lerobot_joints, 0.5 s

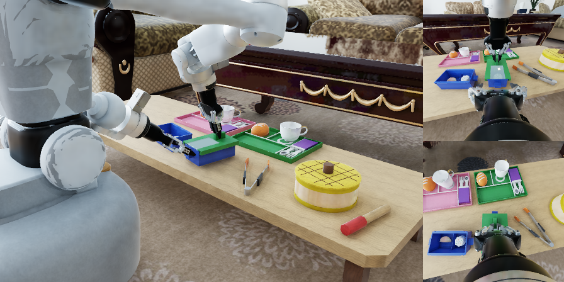R joints 19 62 -72 94 144 -2 69, 504 -91 264, 29 -6 -96, -22 -97 0, 12. L joints 36 -64 52 -108 -55 9 -72, 392 -59 240, 80 -18 -58, -23 -97 0, 100. Camera -434 -880 733, 70 61 -37, 66 -75 1
{"right_j1.pos": 18.7, "right_j2.pos": 61.8, "right_j3.pos": -71.6, "right_j4.pos": 94.5, "right_j5.pos": 143.5, "right_j6.pos": -2.0, "right_j7.pos": 68.7, "right_grip.pos": 12, "left_j1.pos": 36.2, "left_j2.pos": -64.1, "left_j3.pos": 52.2, "left_j4.pos": -108.0, "left_j5.pos": -55.5, "left_j6.pos": 9.2, "left_j7.pos": -72.2, "left_grip.pos": 99}

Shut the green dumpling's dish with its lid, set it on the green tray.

{"right_j1.pos": 25.5, "right_j2.pos": 55.5, "right_j3.pos": -73.9, "right_j4.pos": 100.7, "right_j5.pos": 138.2, "right_j6.pos": -21.8, "right_j7.pos": 60.2, "right_grip.pos": 0, "left_j1.pos": 36.8, "left_j2.pos": -45.8, "left_j3.pos": 39.2, "left_j4.pos": -128.2, "left_j5.pos": -64.3, "left_j6.pos": 17.7, "left_j7.pos": -69.7, "left_grip.pos": 99}
